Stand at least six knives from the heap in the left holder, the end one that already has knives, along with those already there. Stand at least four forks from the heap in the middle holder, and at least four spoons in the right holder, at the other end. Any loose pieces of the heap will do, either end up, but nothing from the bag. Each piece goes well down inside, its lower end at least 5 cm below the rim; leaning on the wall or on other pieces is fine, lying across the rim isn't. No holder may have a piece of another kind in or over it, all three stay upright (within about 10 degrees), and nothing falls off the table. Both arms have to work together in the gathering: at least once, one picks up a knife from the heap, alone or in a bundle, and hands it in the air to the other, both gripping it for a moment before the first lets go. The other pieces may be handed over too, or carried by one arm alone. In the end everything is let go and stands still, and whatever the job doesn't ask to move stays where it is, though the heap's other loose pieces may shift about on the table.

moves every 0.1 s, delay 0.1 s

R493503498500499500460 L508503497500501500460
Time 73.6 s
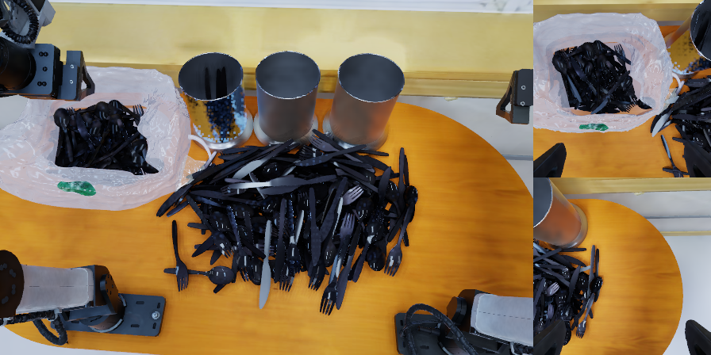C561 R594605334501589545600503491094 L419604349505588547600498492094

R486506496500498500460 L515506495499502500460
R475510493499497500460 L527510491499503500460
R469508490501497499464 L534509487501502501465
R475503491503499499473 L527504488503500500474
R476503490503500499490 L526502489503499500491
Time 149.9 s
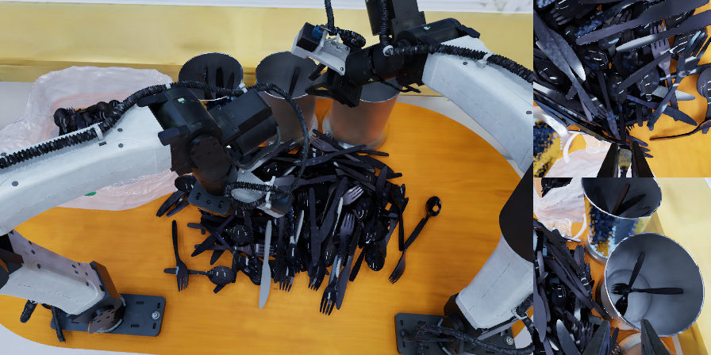C561 R517627367434569531523480595025 L482641320511599513465516408011

R521504471501485487500 L505453515499493482491
R523506471501485486500 L507452517500492481491
R524509469500485486500 L509452517500492481491
R524510470500486486500 L510454516500493481491
R526513469500487484500 L514453518500492480491
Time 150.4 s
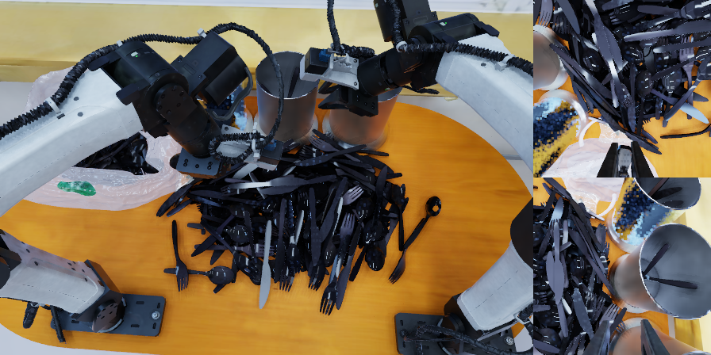C561 R522626358438575524502472596025 L482628330526595517482522404011

R527518467499486483500 L517456519499492481491
R526520468498488483500 L519460518498492482491
R526520467498487483500 L524462520498490481491
R526520466498487482500 L526463521497489481491
R524518467498487483500 L526463521498489481491
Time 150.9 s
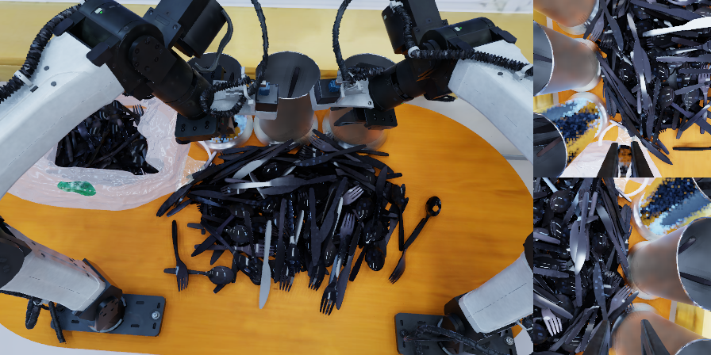C561 R529629349447582519482467593025 L486616339538590521496525403011

R523519465498486483500 L530462524499489480491
R523520464498486482500 L533462525499488478491
R521520464497486483500 L534462525500489478491
R520519464497486482500 L538461527501488477491
R521520463497486482500 L541459529502487477491
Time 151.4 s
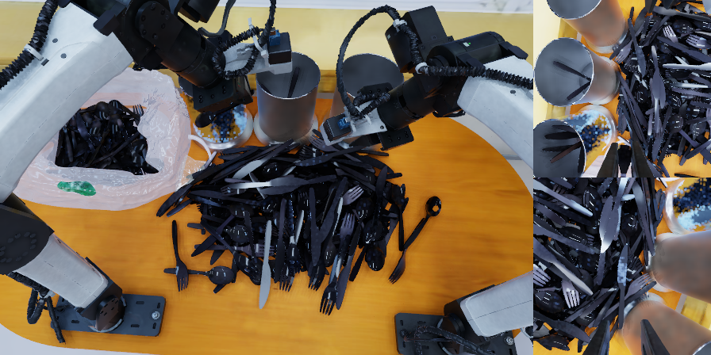C561 R534633341457588517463466586025 L493608348548584526513522403011

R521520464497487482500 L541460528502488477491
R521520463497486482500 L544461527503488477491
R521519464497486482500 L547462526503488476491
R520519465497487482500 L547462524503489477491
R519520464497486481500 L549462525504489476491
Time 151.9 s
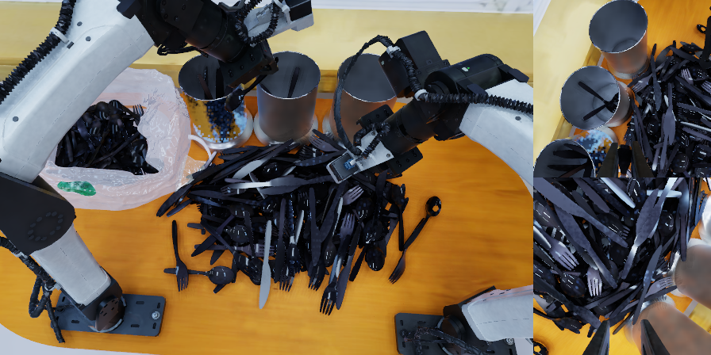C561 R537638331468594515445469577025 L505602358556576534532518407011

R519520463498486481500 L550462527505487476491
R519519465497487481500 L547463526505488477491
R519519465498488481500 L549464527506487477491
R517520466498487480500 L550464529506486476491
R517520467498488481500 L548465527506486477491
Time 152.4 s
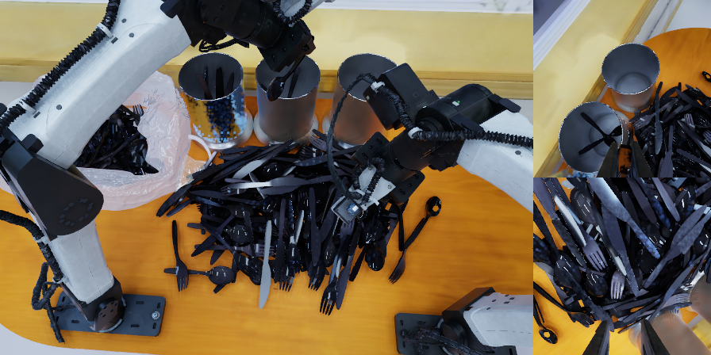C561 R538643320479597514428475565025 L519600366562566542547511412011

R514519469498488480500 L550467526506486476491
R513518470499489480500 L550469526506486476491
R512518471499489480500 L548469525507487476491
R512516475500492481500 L544472523507489479491
R512513481500495483500 L538473520507492482491
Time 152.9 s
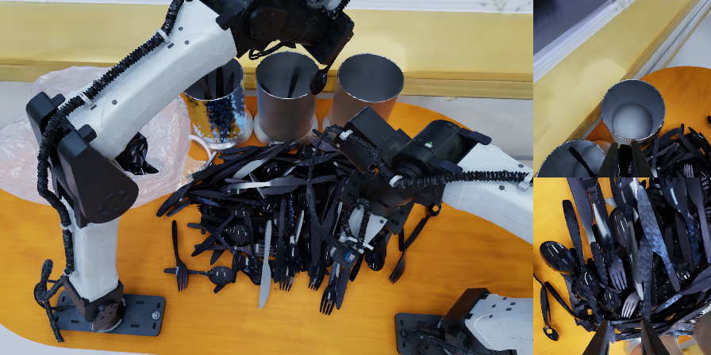C561 R536649310491598515414485548025 L534602373564557551559505420011

R512510485500497485500 L533471517507494484491
R513510487499499486500 L529471514506496485491
R514510489498500486500 L526472510506497486491
R515509491498501487500 L521473506506498488491
R516510492497501487500 L519475504505498489491
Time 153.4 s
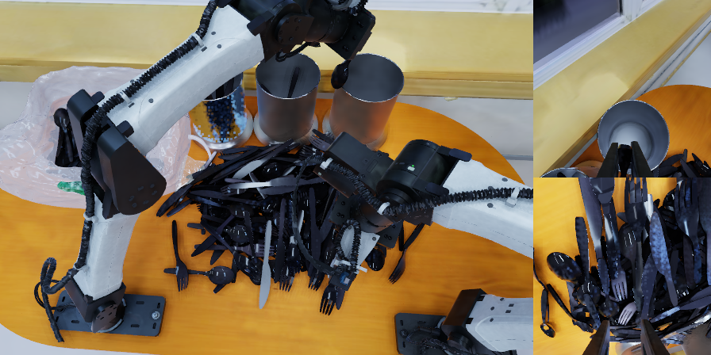C561 R534650307495598518410487542025 L540603378564553555563503423011

R515510492497501487500 L519475504505499489491
R515511491497500487500 L520476505505499489491
R514512491497500486500 L520479505505499490491
R514512491497500486500 L520480505505499490491
R515511493497501487500 L518479503505500490491
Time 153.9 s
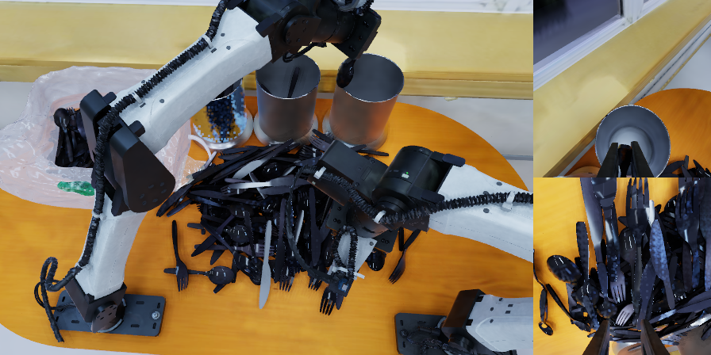C561 R533650305496598519408489539025 L543604380564553555564503423011

R516510494497502488500 L516476502505500490491
R517509495497503488500 L515473501505500489491
R517509495496503488500 L515473501505500489491
R517509495496502488500 L514473501505500489491
R517509496496502488500 L514474501505500489491
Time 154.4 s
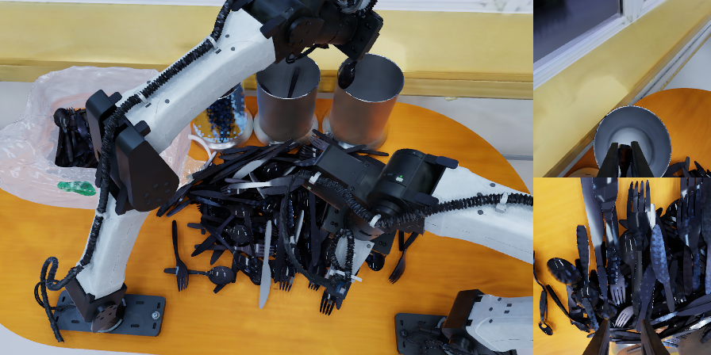C561 R532651305498598519408491539025 L544604380565552555564502423011

R517506495497502490500 L513476500505500491491
R514503495497502492500 L510482500504500493491
R511501496498501495500 L505489501503500496491
R507501497498500497500 L501497502
R503500498 L499501502
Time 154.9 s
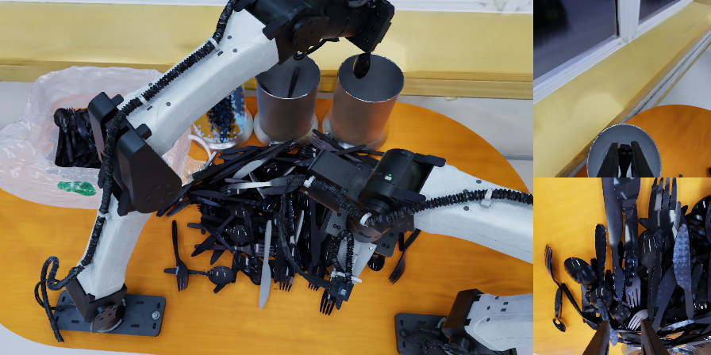C561 R536653304507598516409500541025 L548598380569544557564500423011

L498503502
L498504501
L498504501
L498504501
L498503501
L499504500
L499503500
L499503500
L499503500
L500503499
L500503499
L500503499
L499503500
L499503500
L499502499
L500502499
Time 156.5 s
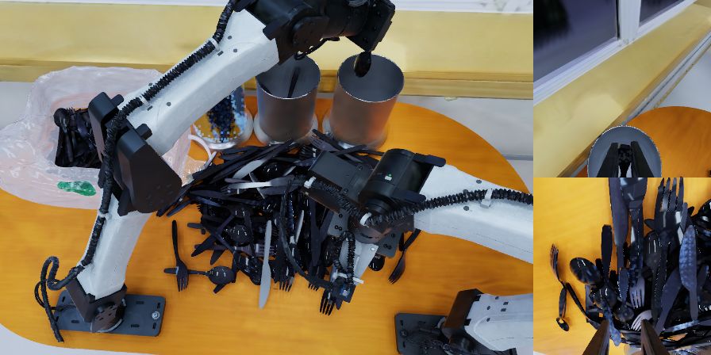C561 R537653303508598516409501541025 L547598380569544558564500423011

hold
hold
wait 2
R499506501 L501510501500500500509
R499511501 L501520501
R500518500 L501531501
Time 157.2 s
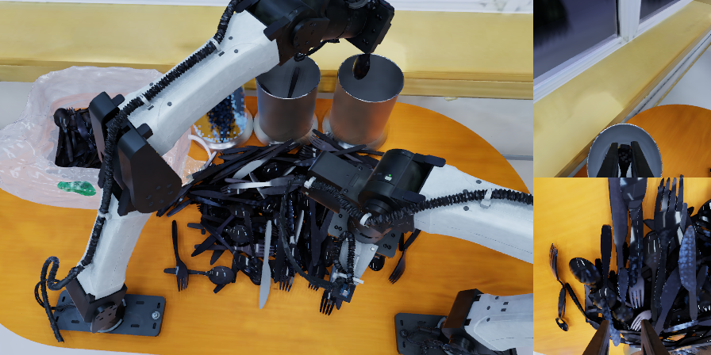C561 R537654303508598516408501540025 L548605380567548556564500423011

R499521500 L501523501503500496500
R498518501 L501494501507500491500
R497517503 L501478501510500488500
R496517503 L502472501511500487500
R497516502 L501472500510500487500
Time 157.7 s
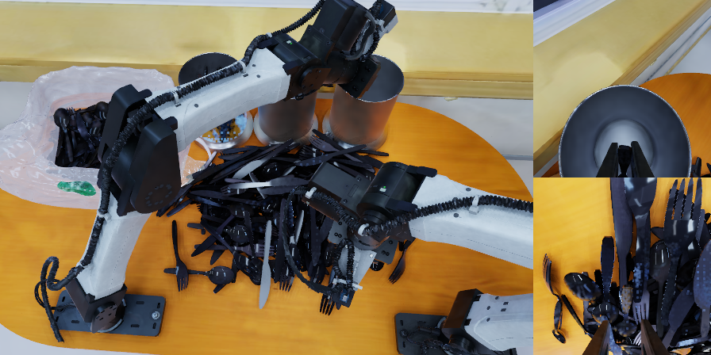C561 R538660303508598516408501540025 L547629380564556553564500423011

R497514502 L502476501510500488500
R497512502 L502476501509500489500
R498511501 L502473501509500489500
R499509501 L502466501509500489500
R499508501 L500472500507500491500
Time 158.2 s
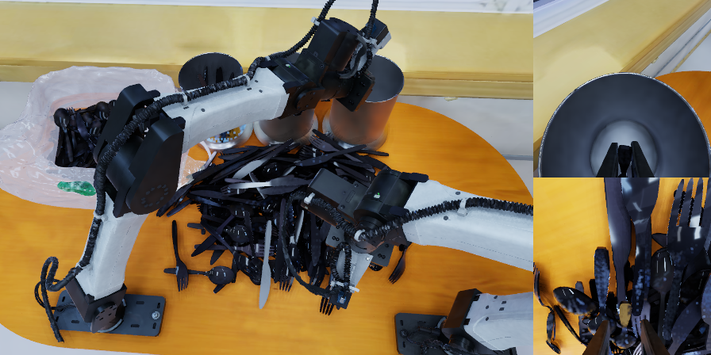C561 R537664303507598516408500540025 L548635380566551555564500423011

R499508501 L499476499506500493500
R499509500 L498479498505500494500
R500509500 L498483498504500495500
R500507500 L497484498503500496500
R500507500 L497487497503500497500
